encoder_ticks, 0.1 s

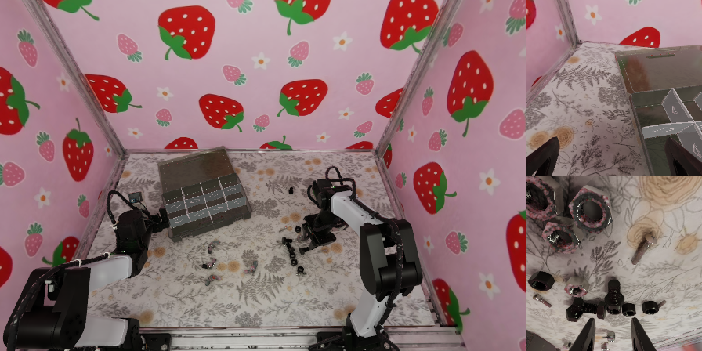R joints 10 102 68 -60 -16 77, 285 -209 58, -11 26 -96, -92 -38 0, 34. L joints -1 83 24 35 -13 -4, 383 332 106, 90 20 -39, 21 -98 -2, 95. Camera -106 -53 892, 63 -1 -78, -1 -100 0
2167,3211,2827,1366,1867,2924,34,2031,2996,2322,2447,1899,2006,95

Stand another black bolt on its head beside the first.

2174,3227,2819,1384,1883,2926,35,2031,2996,2322,2447,1899,2006,95
